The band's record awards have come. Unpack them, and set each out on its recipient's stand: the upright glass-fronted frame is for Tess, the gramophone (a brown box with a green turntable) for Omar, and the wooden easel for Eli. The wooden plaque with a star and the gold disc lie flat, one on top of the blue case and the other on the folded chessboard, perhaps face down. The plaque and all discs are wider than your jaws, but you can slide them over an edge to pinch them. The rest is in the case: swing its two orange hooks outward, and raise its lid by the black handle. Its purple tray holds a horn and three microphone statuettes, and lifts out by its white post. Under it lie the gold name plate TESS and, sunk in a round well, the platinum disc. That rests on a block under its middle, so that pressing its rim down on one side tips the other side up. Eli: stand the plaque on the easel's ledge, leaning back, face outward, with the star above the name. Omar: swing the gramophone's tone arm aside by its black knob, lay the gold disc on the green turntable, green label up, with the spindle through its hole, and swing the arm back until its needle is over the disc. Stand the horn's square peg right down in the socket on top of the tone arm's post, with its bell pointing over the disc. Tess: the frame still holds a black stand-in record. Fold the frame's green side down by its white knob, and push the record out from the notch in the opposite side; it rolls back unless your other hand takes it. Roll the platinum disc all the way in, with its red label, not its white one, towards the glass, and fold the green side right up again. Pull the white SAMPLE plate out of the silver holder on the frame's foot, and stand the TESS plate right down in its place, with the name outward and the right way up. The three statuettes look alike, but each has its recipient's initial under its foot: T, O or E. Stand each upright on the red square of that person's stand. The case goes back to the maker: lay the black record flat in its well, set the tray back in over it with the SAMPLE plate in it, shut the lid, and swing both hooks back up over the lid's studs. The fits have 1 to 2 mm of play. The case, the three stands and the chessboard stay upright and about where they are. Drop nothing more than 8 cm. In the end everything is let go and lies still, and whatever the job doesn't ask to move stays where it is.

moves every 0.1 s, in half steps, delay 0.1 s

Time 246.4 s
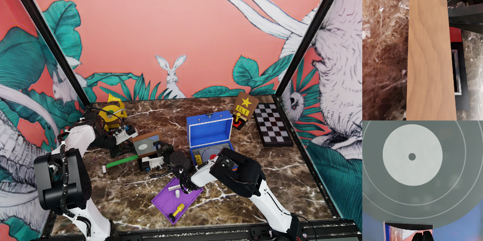C551 R473682370440505580494400502000 L446682360563574524532503405030

R490524504 L498496500
R492522502
R498522498
R500518498
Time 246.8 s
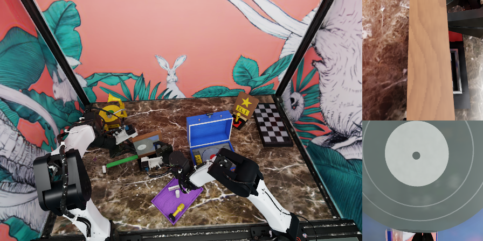C551 R472684371440504580494400501000 L446681360562575524533504406030

R500512498
R500506498
R500504498
hold
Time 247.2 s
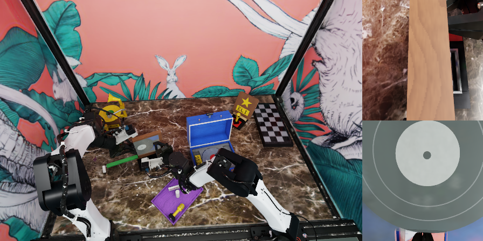C551 R472685370440505580494400502000 L446681360562575524533504406030

hold
R502504500
R502504500
hold
R502504500
hold
R502504500
hold
L500500500500500500470
L500500500500500500470
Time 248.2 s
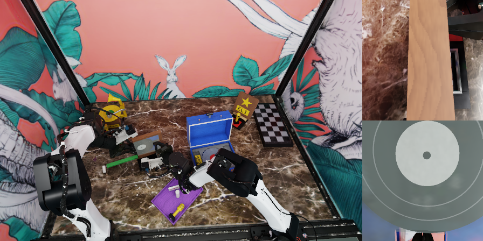C551 R472685370440505580494400502000 L446681360562575524533504406021

L500500500500500500489
hold
hold
hold
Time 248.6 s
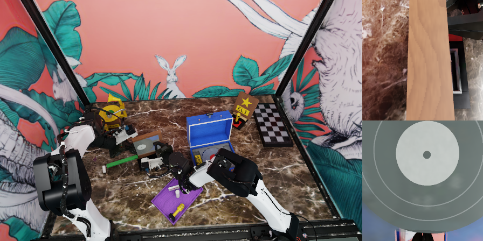C551 R472685370440505580494400502000 L446681360562575524533504406004

L488492495
L474486491
R522482509504498504500 L465488482498502498497
R545464518506498508500 L455492480
R539458516508498510500 L467494484
R543440526509498512500 L465496482500508496497
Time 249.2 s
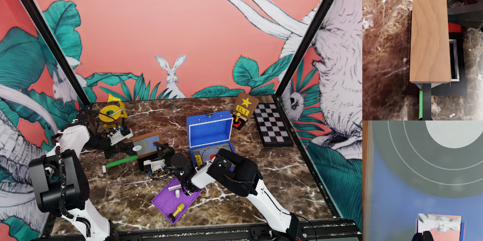C551 R474688369439507579492400503000 L440680357561575524534502406004

R547442528510500510500 L457496478500508496497
R557448529506502508500 L439498471498506496497
R563456531504504506500 L432506465496506494497
R558462509490510508500 L454506456497504482497
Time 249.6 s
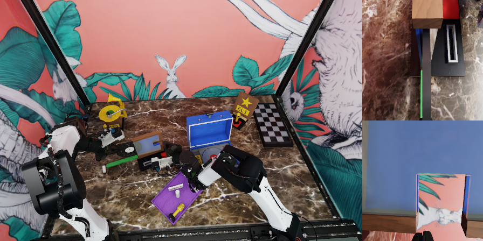C551 R483689373440508579492400504000 L432679354561575525534504406004

R551462486477514511500 L476502449497502472497
R548452464467518515500 L520490451500500464497
R550450454461522514500 L556482457500500458497
R554456450457524514500 L578482467500498454497
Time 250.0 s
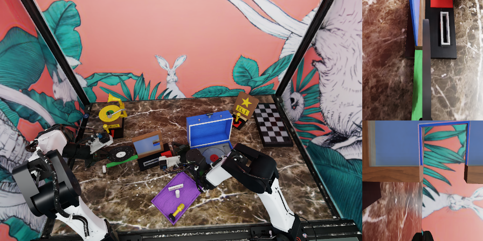C551 R492688370444518581494402517000 L426680348566571525536500407004

R560462451455526514500 L579474482504496454497
R568472453453528512500 L580486500504494452497
R572478451454528510500 L577500514500494450497
R570474451455528510500 L573510529498492452497
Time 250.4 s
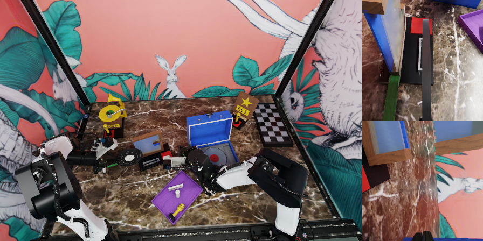C551 R499682361450531581503407538000 L437679344578558525535493407004

R570470449455528512500 L568518539496492452497
R564460457457526518500 L564528545492492454497
R564452463457526520500 L562532547492492456497
R566466467455526518500 L550524542494492462497
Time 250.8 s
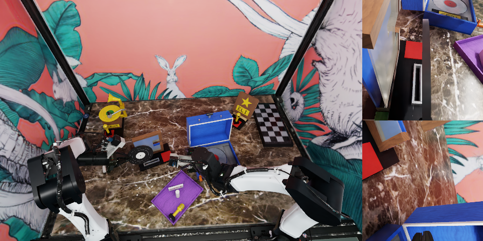C551 R508677354456544578515418555000 L447683348586544524534484407004

R563476471453526516500 L540516534495494468497
R559484473451524516500 L523504525497494476497
R559488475451522516500 L513500515497494482497
R559486477451522518500 L508500506497496484497
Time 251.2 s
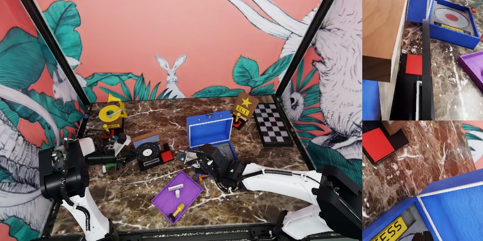C551 R516675348462558572528433569000 L453686352590536525533480408004

R555482480453520520500 L508502502497496486497
R551480488453520522500 L506502500497498486497
R546480492455518522500 L506502498495498488497
R546492498453518522500 L506502498496498490497
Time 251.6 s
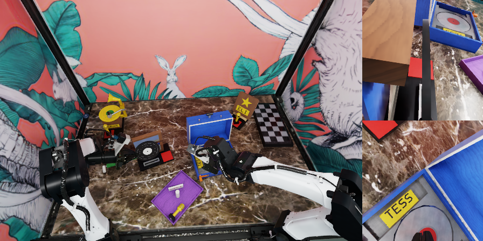C551 R525677347466572561541453578000 L453686353590534526534479408004

R544500500453516520500 L504500498496500492497
R544504504453516520500
R540506508453514520500
R540512512453514520500
